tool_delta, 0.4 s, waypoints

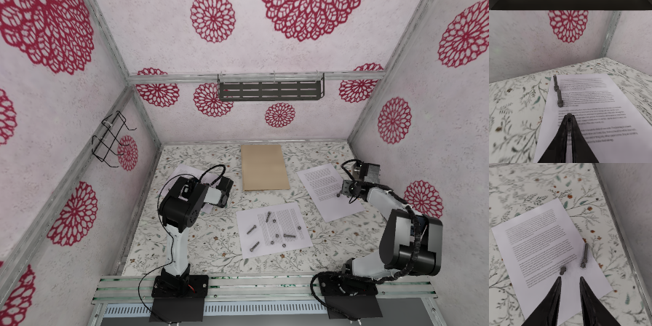R 458 786 493, 13 81 57, 97 0 -22, 27. L -264 827 506, -86 27 44, 45 -2 89, 7. Camera 880, -1 77 63, 100 1 0

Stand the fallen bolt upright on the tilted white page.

R509523515498446504501 L498502503501504501493
